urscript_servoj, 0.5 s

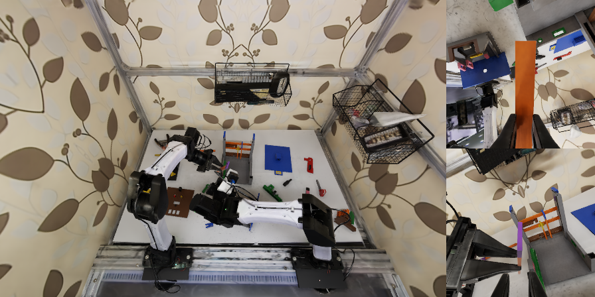R joints 77 113 86 -26 79 76, 262 76 230, 98 -12 -15, -17 -90 -41, 18. L joints -14 103 85 -61 51 -80, 327 93 191, -6 -79 -61, 89 -32 32, 17. Camera -127 70 889, 63 1 -78, 1 -100 -1
servoj([1.3401, 1.9675, 1.4966, -0.4506, 1.3815, 1.3287]) # right
rq_move(206) # right
servoj([-0.2454, 1.7897, 1.4852, -1.0624, 0.8896, -1.4046]) # left
rq_move(208) # left

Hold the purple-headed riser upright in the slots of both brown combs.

servoj([1.2896, 1.9413, 1.3809, -0.1118, 1.3410, 1.0909]) # right
rq_move(203) # right
rq_move(255) # left
